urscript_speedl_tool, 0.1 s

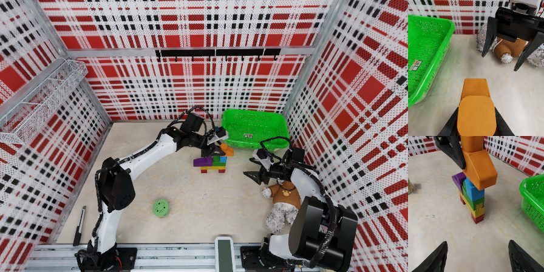R 192 652 367, -79 42 45, 50 1 87, 71. L 74 607 424, 86 51 -2, -1 -2 -100, 31. Camera 805, -1 77 64, 100 1 0

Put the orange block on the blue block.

speedl(in_tool([0.000, 0.000, 0.000, 0.00, 0.00, 0.00]), a=5) # right
rq_move(60) # right
speedl(in_tool([-0.012, 0.001, 0.007, 0.00, 0.00, 0.00]), a=5) # left
rq_move(255) # left
